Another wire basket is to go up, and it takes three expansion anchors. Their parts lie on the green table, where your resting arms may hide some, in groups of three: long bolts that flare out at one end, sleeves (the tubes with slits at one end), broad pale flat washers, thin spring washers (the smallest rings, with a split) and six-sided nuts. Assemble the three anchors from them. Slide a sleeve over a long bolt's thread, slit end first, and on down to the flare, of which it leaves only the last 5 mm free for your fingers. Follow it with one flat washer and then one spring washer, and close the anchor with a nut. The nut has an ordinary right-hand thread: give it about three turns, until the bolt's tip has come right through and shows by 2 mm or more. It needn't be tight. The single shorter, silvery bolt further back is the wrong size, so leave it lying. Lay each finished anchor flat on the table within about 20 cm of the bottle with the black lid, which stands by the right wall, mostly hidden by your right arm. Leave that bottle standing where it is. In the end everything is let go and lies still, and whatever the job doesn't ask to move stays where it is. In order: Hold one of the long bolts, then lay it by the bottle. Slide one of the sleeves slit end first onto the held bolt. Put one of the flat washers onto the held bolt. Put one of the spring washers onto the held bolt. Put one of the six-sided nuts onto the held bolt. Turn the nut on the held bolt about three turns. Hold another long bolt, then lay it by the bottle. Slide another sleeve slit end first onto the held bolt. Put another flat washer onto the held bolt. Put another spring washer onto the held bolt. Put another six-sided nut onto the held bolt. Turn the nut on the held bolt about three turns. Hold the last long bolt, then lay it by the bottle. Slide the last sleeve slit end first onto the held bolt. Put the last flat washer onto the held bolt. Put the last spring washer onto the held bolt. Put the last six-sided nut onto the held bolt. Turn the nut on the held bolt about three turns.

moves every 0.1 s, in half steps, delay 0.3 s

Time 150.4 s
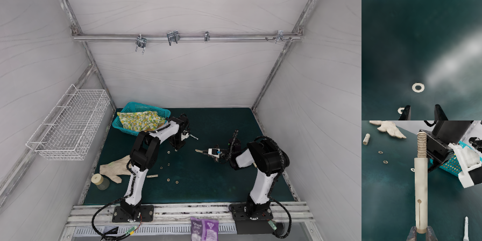C550 R532706359404518521513464592010 L492715370500600499572499430025

R505514491465494518491
R503510490462494521491
R504510493468494517491
R505508491478496511491
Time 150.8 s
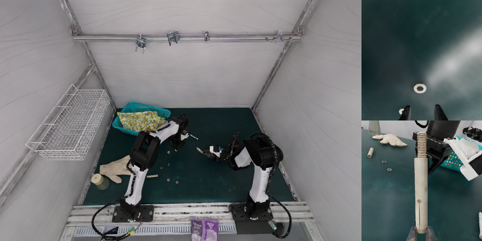C550 R532707359403514518515479597010 L492715370500600499572499430025

R502496491491496505491
R501498493495496503491
R501502493496496502491
R502502494
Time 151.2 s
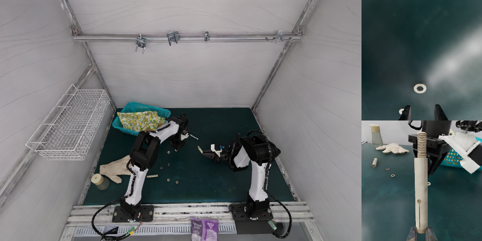C550 R532708359402510516515492599010 L492715370500600499572499430025

R502504494
R503504497
R501506498
R501506498
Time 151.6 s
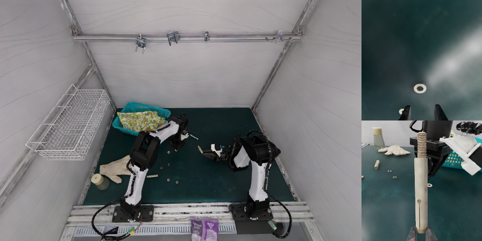C550 R532708358401509514514493599010 L492715370500600499572499430025

R501506498
R500506500
R500504500
hold
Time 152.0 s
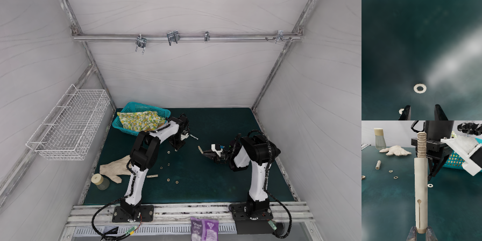C550 R532708358401509514513493599010 L492715370500600499572499430025

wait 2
L500510503
L499518504
L496526505
L496532502
L493534499
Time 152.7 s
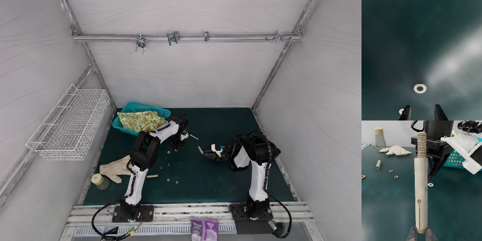C550 R532708358401509514513493599010 L492715370500600499572500430025

L492532494
L494532492
L494534492
L494532492
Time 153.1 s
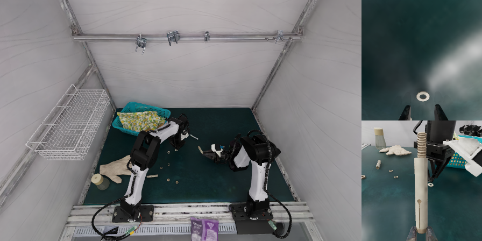C550 R532708358401509514513493599010 L493718372501600501572500431025

L492528491
L492522491
L492518491
L493518489
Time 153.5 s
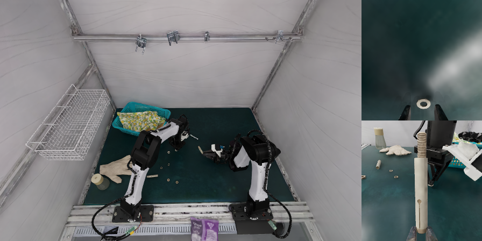C550 R532708358401509514513494599010 L493720372501600501572500431025

L492518488
L493514489
L497510495
L498504499
